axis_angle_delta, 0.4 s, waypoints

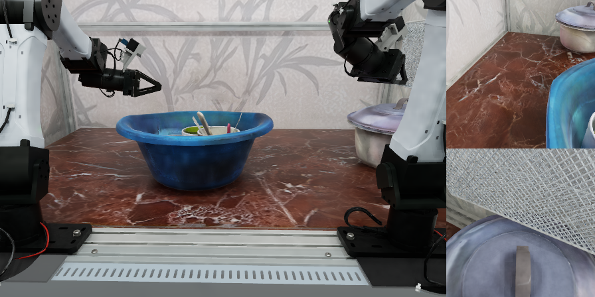R 346 -415 228, 43 -79 -44, -87 -49 3, 45. L 462 181 196, 27 -95 -17, -96 -27 1, 46. Camera -438 -30 303, 95 3 -31, 3 -100 0

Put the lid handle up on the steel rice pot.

right position: -0.1 -0.1 0.8; rotation: -0.29 -0.77 -0.57 1.3; gripper: 4.6
left position: 0.0 0.0 0.0; rotation: 0.82 -0.37 -0.45 0.1; gripper: 4.7
